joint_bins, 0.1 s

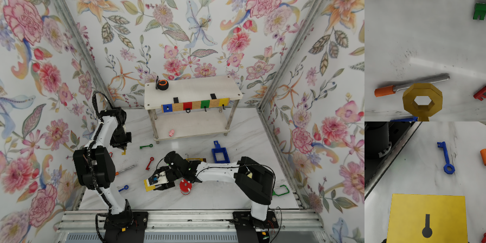R joints 64 108 66 3 -30 -41, 142 175 107, -15 82 -56, 91 34 25, 54. L joints 6 105 92 -81 -3 -7, 319 351 139, -6 5 -100, 22 -97 -6, 7. Camera -110 31 878, 64 1 -77, 0 -100 -1

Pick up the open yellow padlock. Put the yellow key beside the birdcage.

122 122 118 141 122 122 37 126 125 110 136 130 108 0
